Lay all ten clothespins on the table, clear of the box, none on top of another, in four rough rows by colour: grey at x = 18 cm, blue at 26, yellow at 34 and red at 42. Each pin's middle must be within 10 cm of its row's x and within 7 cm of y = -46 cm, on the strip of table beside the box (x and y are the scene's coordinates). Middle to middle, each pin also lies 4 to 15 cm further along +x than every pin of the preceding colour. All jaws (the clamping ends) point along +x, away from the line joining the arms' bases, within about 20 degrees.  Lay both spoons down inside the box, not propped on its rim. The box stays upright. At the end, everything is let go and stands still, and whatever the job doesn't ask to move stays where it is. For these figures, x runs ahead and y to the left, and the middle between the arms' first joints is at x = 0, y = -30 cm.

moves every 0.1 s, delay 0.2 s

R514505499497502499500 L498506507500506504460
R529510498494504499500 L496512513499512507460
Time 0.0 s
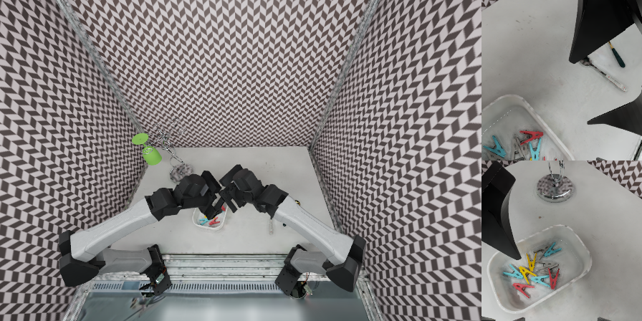C550 R488665337445566551566498575074 L470670330560568541558498419074

R532512496493505498500 L497515514499514509460
R537519494490506497500 L497522511498516511479
R540529493487507495500 L497523507498518511500
R544534494484509494500 L496521508498519510500
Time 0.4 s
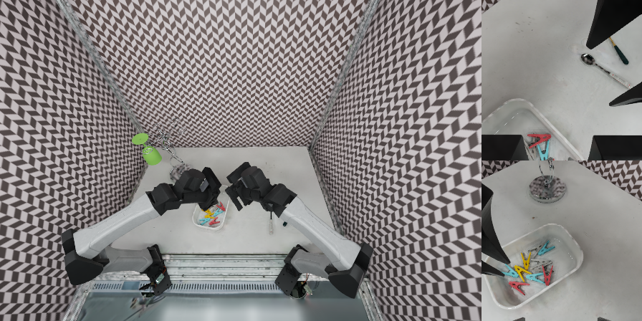C550 R495662337446566552570501571074 L469670335560570538553501415016

R544532494484511494500 L496520508498521510500
R543530494484511495500 L497520509498523510500
R538527493486510495500 L498519507499521508500
R538527493486511495500 L498519508499522507500
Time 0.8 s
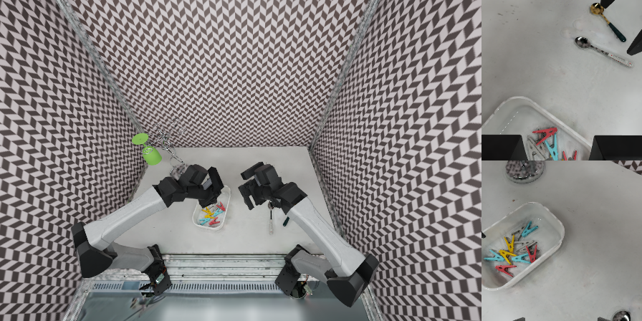C550 R509668338455574550579507561074 L467675338558576528539505408017

R540528492485512495500 L497519507498523508500
R535526492486510495500 L498517507498521507500
R535526492486511495500 L498518508498522506500
R538527493486512494500 L497519509498523505500
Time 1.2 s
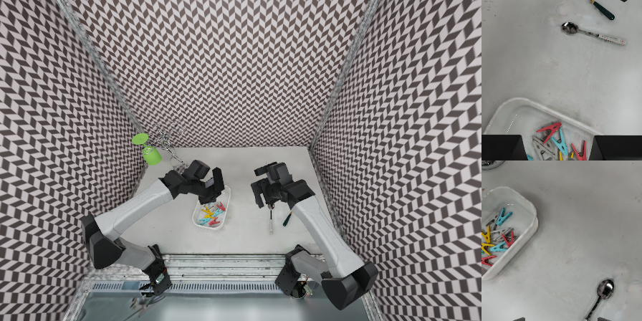C550 R522671338465581547588512546074 L466678341556581517520506402017

R533527493487511494500 L498518508498520504500
R534529493486512494500 L498519508498522504500
R539531492484514493500 L497520508497523503500
R536529492485512493500 L498518509498521502500
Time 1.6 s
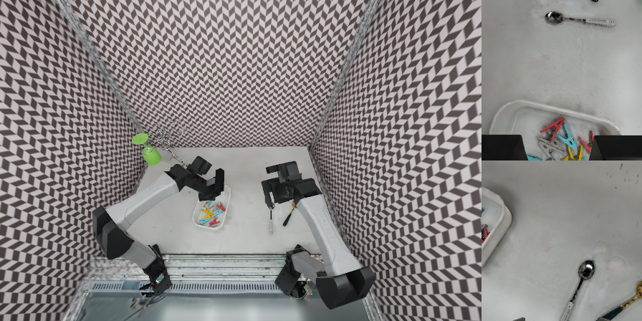C550 R532674338473585545594513532074 L464682344554584506501506400017

R537530493486512492500 L497519509498521501500
R540532492485513491500 L497520509497523501500
R539532491485512491500 L497519509497521501500
R541532491485512491500 L497524512497522500500
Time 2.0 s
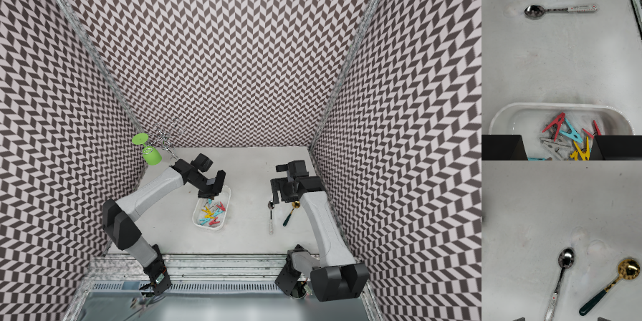C550 R542678339483589541598512516074 L463685347551586494482504402017

R543531491486513491500 L496527511497523500500
R533527490488509493500 L498522509498518500500
R530525490489508494500 L499526504497513500500
R530523491491507495500 L499527499497509500500
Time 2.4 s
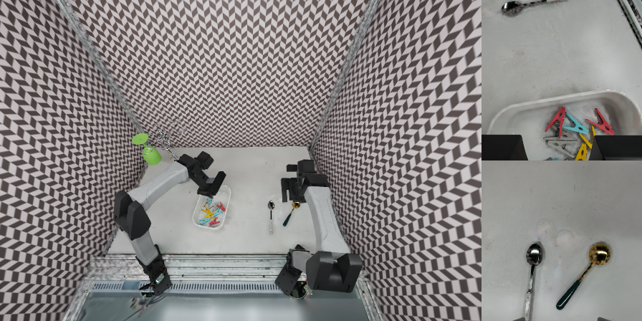C550 R555683339494593536600506499074 L461690351548586483463502407017

R526522491491506495500 L498525497496506501500
R523522489491505496500 L497525496495504501500
R520522489491504496500 L497525495494503502500
R521522490491505496500 L497525495494502502500
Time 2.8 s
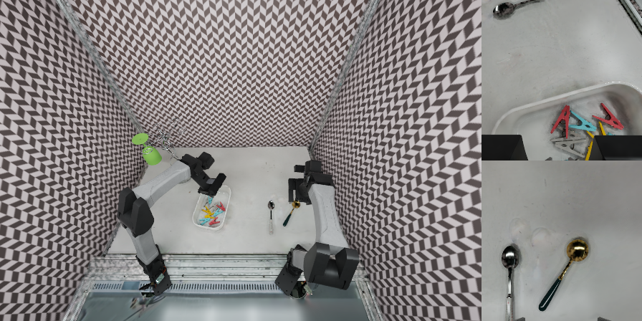C550 R562685339501594533599503490074 L462692354548586481455505411017

R514520490491502497500 L496523494494501502500
R513519489492502498500 L495522493494501502500
R512517490493502498500 L495521492493501502500
R513517490493502498500 L495520492493501502500
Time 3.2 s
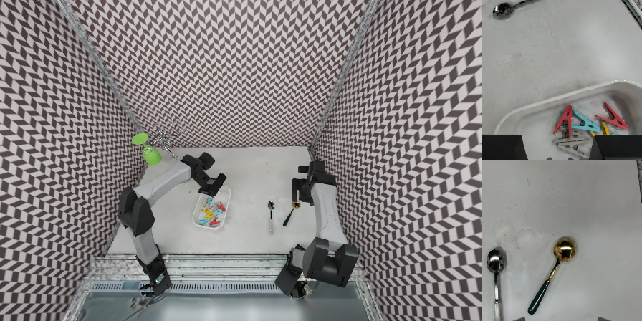C550 R567687340504595532599500485074 L462693354548586482454507411017

R511518490493502499500 L496520492493500502500
R511516491493502499500 L496517494495500502500
R511515492494501499500 L498510496497500501500
R509514492494501499500 L499503499
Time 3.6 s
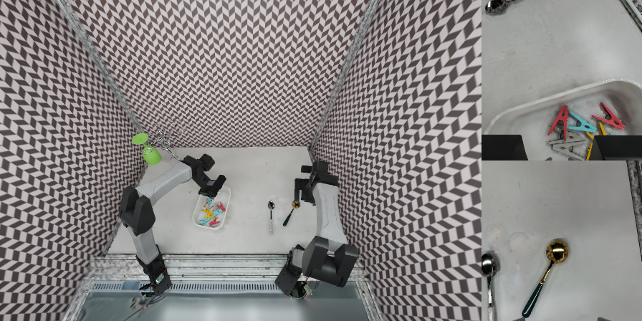C550 R570687340506594532598499482074 L461697353547586478454503411017

R507514492494500499500
R504514492494500500500
R504514492494500500500
R503514492494500500500
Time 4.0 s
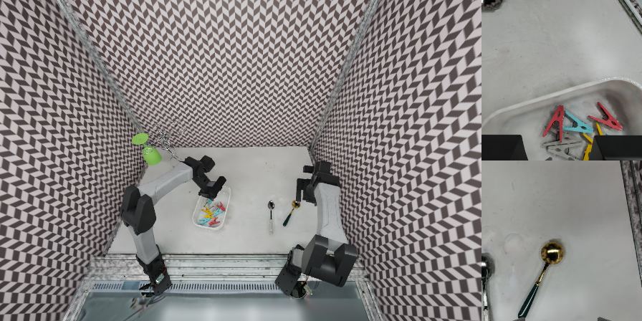C550 R572687340507594533598499481074 L461698352547585477454501411017

R503514492494500500500
R502513492494500500500
R502509494496500500500
R501504497
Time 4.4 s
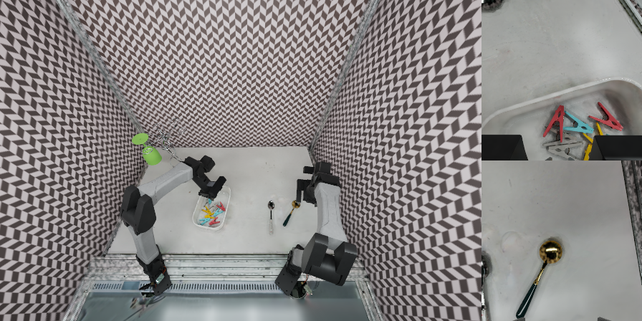C550 R573689339507595530598499481074 L461698352547585477454501411017

hold
hold
hold
L504509497
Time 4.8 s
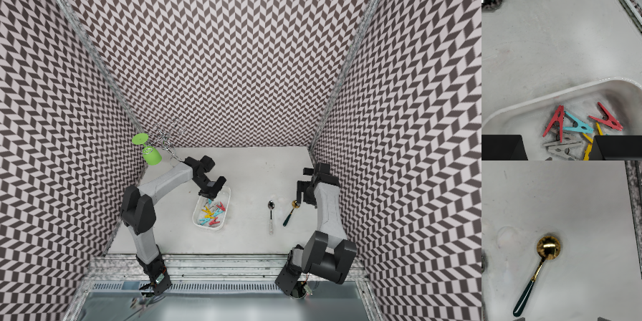C550 R573691338507596528598498481074 L461698352547585477454501411017

L508517494499501501500
L506515492
L506515493
L507516494
L506514494
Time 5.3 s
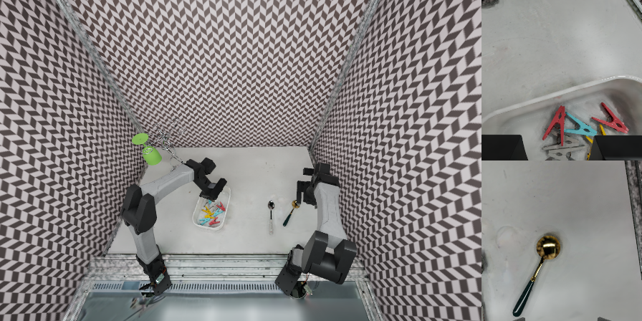C550 R573691338507596528598498481074 L461703353547585477454502411017

L504514494
L504511495499499501500
L503511496
L503508495
